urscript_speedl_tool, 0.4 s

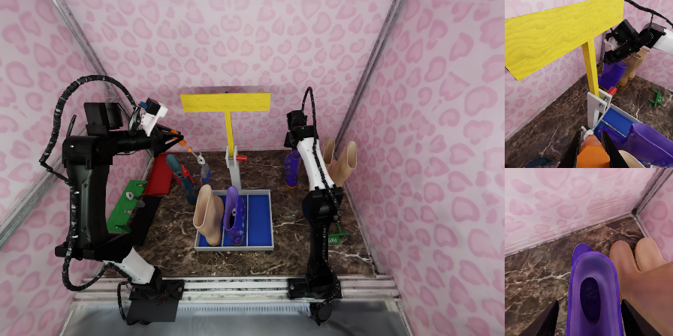R 199 642 659, 22 77 60, 94 -1 -35, 66. L -243 407 462, 74 39 55, 60 -1 -80, 20. Camera 889, -2 78 63, 100 2 0

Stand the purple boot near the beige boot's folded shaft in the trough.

speedl(in_tool([0.001, 0.000, -0.001, 0.00, 0.00, 0.00]), a=5) # right
rq_move(75) # right
speedl(in_tool([0.000, 0.000, 0.000, 0.00, 0.00, 0.00]), a=5) # left
rq_move(255) # left
